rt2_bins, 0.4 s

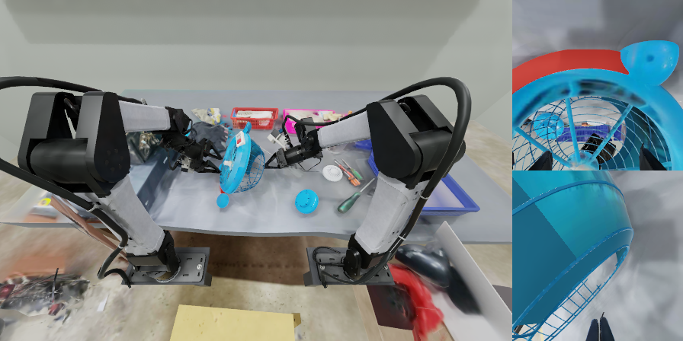R 328 -26 71, -1 85 -52, 56 -43 -71, 0. L 322 153 89, 5 -67 -74, 100 6 1, 60. Camera -76 17 564, 61 -1 -79, 0 -100 1

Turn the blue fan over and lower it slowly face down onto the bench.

0 129 118 150 139 133 136 255 122 107 124 119 127 139 88
